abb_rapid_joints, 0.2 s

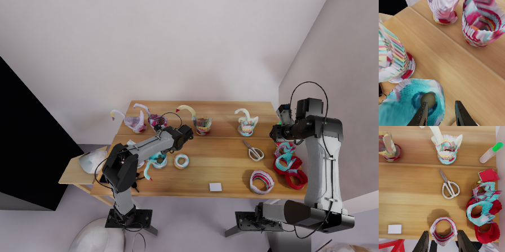R joints -12 78 101 -83 -7 -12, 283 -348 332, 51 2 -86, 4 -100 0, 36. L joints -39 105 82 -63 -44 -82, 344 178 146, 47 51 -73, 70 -71 -4, 35. Camera -120 24 881, 63 1 -78, 2 -100 1
T_ROB_R: MoveAbsJ [-11.9,77.7,100.6,-83.2,-7.1,-12.1], vmax, fine, tool0;
T_ROB_R: g_MoveTo 36.3;
T_ROB_L: MoveAbsJ [-39.4,105.5,81.6,-62.9,-43.6,-81.9], vmax, fine, tool0;
T_ROB_L: g_MoveTo 34.7;

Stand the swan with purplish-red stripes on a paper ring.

T_ROB_R: g_MoveTo 37.0;
T_ROB_L: MoveAbsJ [-36.6,96.3,74.9,-53.1,-39.5,-59.4], vmax, fine, tool0;
T_ROB_L: g_MoveTo 35.2;
